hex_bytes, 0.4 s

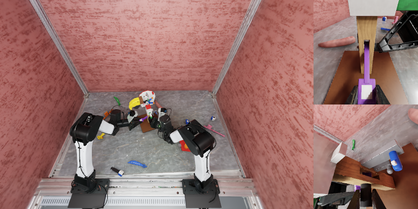R -41 801 526, -63 34 70, 66 71 25, 14. L -118 832 532, 90 28 33, 35 0 -94, 23. Camera 889, 0 77 64, 100 0 0

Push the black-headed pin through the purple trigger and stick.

8127F180D81A7F9805B8980A7FD7FC7FD81380F91E
